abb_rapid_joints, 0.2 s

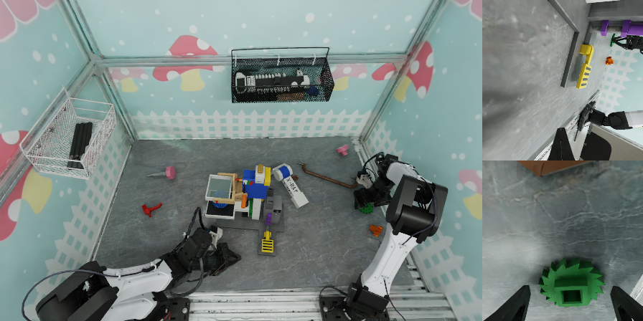R joints -24 121 87 -56 0 -31, 358 -463 20, 0 0 -100, 12 -99 0, 82. L joints -47 65 10 19 23 -75, 145 55 54, 22 -81 -55, 18 -52 83, 0. Camera -121 48 892, 63 -1 -77, -1 -100 0
T_ROB_R: MoveAbsJ [-24.2,121.1,86.8,-55.8,0.0,-31.1], vmax, fine, tool0;
T_ROB_R: g_MoveTo 82.0;
T_ROB_L: MoveAbsJ [-46.8,65.4,9.7,19.1,23.4,-74.8], vmax, fine, tool0;
T_ROB_L: g_MoveTo 0.0;

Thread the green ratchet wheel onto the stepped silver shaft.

T_ROB_R: MoveAbsJ [-23.8,121.4,86.0,-54.2,0.5,-31.2], vmax, fine, tool0;
